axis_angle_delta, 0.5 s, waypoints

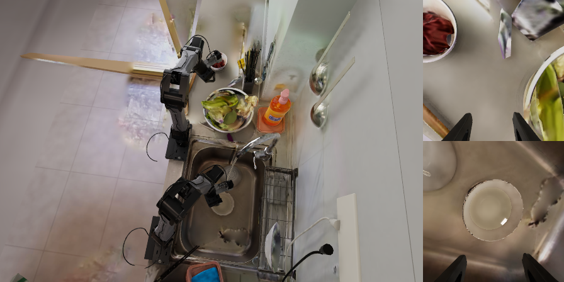R 198 -12 143, 30 -14 -94, 46 -84 27, 66. L 94 562 324, 42 17 -89, 68 -71 18, 49. Camera 203 -189 1428, -5 35 -94, 99 14 0

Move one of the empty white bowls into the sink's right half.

right position: 0.2 2.6 -2.9; rotation: -0.64 -0.72 0.28 2.3; gripper: 6.5
left position: 1.3 -4.3 -0.9; rotation: 0.30 -0.09 -0.95 6.4; gripper: 5.7
